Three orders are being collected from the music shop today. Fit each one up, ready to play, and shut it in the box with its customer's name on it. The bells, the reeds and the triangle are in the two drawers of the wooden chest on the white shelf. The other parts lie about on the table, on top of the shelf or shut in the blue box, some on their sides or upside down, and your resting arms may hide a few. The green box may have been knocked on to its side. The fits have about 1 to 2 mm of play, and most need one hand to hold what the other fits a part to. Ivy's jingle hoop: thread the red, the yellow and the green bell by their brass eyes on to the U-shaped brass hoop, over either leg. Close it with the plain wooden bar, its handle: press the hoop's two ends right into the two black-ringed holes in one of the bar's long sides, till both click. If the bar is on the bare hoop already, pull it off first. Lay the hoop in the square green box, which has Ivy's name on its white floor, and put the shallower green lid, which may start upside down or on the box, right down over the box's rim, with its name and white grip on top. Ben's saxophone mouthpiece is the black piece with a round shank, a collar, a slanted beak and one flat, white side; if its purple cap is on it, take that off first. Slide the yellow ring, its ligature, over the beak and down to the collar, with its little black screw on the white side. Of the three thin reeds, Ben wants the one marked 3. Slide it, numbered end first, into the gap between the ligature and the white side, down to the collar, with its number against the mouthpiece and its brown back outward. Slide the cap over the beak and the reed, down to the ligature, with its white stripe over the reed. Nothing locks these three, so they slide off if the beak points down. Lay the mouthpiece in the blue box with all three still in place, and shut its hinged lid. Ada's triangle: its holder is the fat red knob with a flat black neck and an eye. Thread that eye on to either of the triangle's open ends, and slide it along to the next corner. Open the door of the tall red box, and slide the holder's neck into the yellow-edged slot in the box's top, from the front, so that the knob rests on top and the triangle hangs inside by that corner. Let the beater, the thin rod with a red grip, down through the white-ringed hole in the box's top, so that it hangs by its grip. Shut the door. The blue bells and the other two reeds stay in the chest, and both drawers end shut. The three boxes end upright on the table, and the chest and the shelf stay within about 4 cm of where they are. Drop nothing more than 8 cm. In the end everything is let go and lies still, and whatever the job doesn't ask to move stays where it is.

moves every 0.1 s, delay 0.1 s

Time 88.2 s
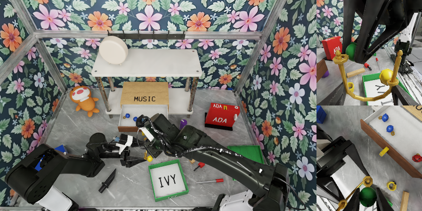C550 R489666347455576547568495573025 L484677340600505500500499400068

R496487501503500504490 L500496499
R497489502502500504490 L501498499
R497490502502500503490
R497492502502500503490
